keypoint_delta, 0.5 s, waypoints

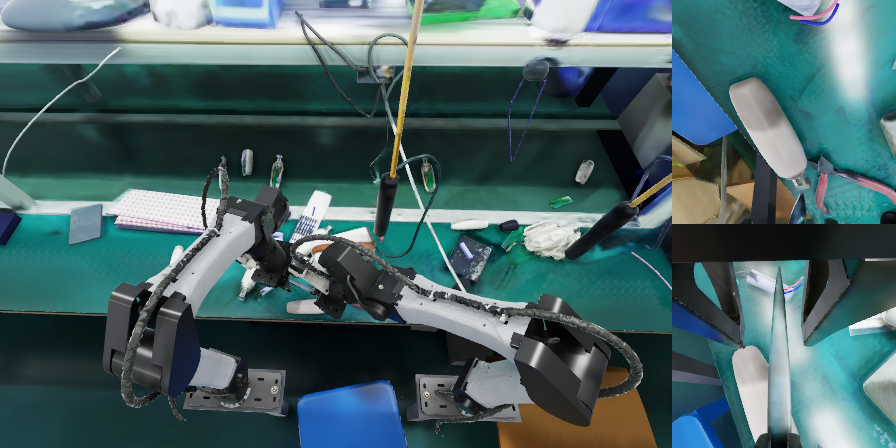R -58 731 274, -59 76 27, 42 0 91, 9. L -115 733 296, 28 95 -13, 39 1 92, 32. Camera 836, -2 85 52, 100 2 0

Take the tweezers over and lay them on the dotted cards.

R499499500506502509498502492 L500500501488499473511500527
